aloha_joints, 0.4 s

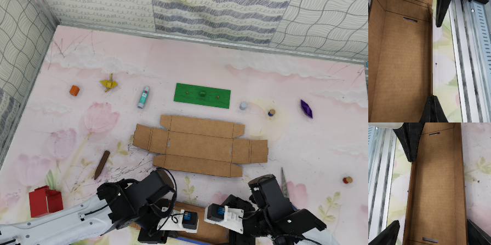R joints 30 83 32 -27 -40 -49, 147 -89 40, -19 64 -75, 97 -2 -26, 87. L joints -47 90 38 -21 36 34, 115 29 38, -31 -59 -75, -94 5 34, 2. Camera 150 12 767, 35 4 -94, 15 -99 1
[-0.818, 1.579, 0.671, -0.372, 0.627, 0.592, 0.02, 0.531, 1.444, 0.566, -0.468, -0.691, -0.849, 1.00]

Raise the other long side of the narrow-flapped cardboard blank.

[-0.818, 1.579, 0.671, -0.373, 0.627, 0.596, 0.00, 0.640, 1.271, 0.391, -0.232, -0.538, -0.720, 1.00]
